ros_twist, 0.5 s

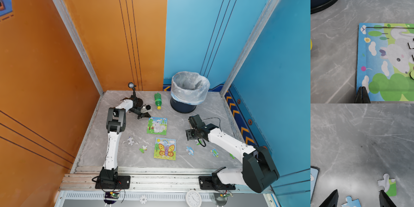R 272 -188 84, 37 7 -93, 15 -99 -1, 53. L 465 106 18, -9 -81 -58, -99 10 1, 0. Camera -122 48 897, 64 1 -77, 1 -100 -1

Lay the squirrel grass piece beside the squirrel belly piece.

right_twist: {linear: {x: -0.034, y: -0.091, z: -0.039}, angular: {x: -0.01, y: -0.05, z: 0.10}}
right_gripper: {position: 0.054}
left_twist: {linear: {x: 0.000, y: 0.000, z: 0.000}, angular: {x: 0.00, y: 0.00, z: 0.00}}
left_gripper: {position: 0.000}
